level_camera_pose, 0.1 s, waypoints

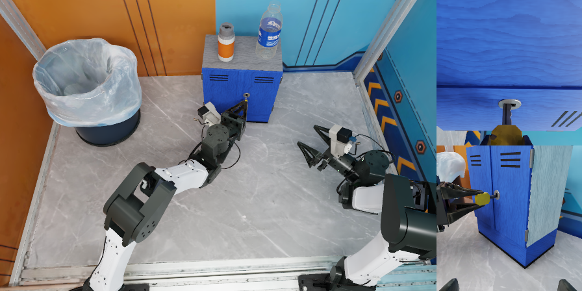R 267 710 404, -70 0 71, 71 1 70, 75. L 78 696 502, 46 -1 89, -2 -100 -1, 23. Camera 860, 0 88 47, 100 0 0
R567678351430500571571501570075 L519674375546499589498400499023

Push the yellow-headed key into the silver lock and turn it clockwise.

L521673378546499589499400500000
